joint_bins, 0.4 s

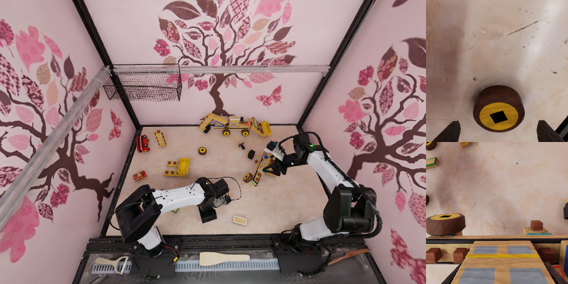R joints -3 87 66 -53 -44 -54, 313 -210 169, 24 68 -70, 86 -48 -17, 63. L joints -57 91 54 -52 0 16, 139 88 43, 0 1 -100, -96 -28 -1, 69. Camera -123 63 887, 63 -1 -77, -2 -100 0

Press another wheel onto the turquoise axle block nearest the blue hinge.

128 128 128 128 129 128 137 128 131 121 139 129 131 187
